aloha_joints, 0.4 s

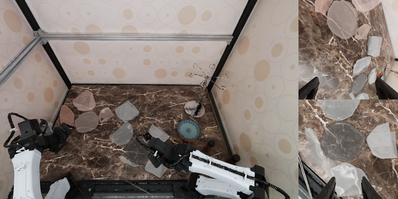R joints 64 58 45 -48 14 18, 146 -99 148, 41 33 -85, 67 -74 4, 39. L joints 29 50 48 -61 29 -28, 215 327 187, 59 -24 -77, 56 -58 60, 94. Camera -114 -64 893, 63 -2 -78, 0 -100 2
[0.501, 0.873, 0.846, -1.057, 0.511, -0.480, 0.95, 1.113, 1.010, 0.790, -0.840, 0.244, 0.310, 0.39]

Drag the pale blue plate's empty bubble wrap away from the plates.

[0.501, 0.874, 0.846, -1.056, 0.509, -0.480, 0.96, 1.329, 1.122, 0.758, -0.632, 0.364, 0.374, 0.41]
